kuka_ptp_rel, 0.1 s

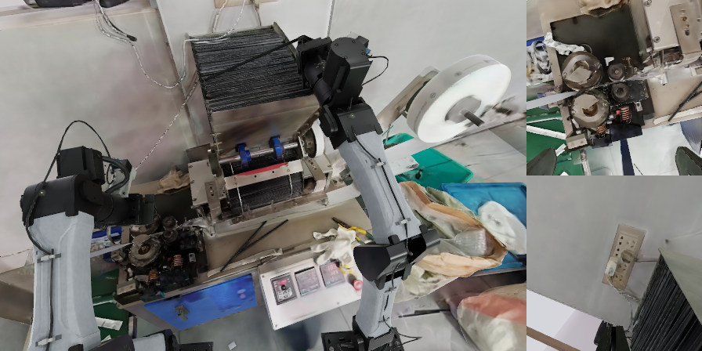R joints 15 109 135 -14 4 76, 519 -126 596, 96 19 22, 26 -18 -95, 5. L joints 13 78 98 -84 5 11, 277 302 313, 45 1 -90, 1 -100 0, 92. Camera -73 -6 832, 65 -2 -76, -6 -100 -3

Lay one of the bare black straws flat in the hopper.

R: PTP_REL {A1 0.00, A2 0.32, A3 0.30, A4 -0.29, A5 0.07, A6 -0.34}
R: GRIP(0.0)
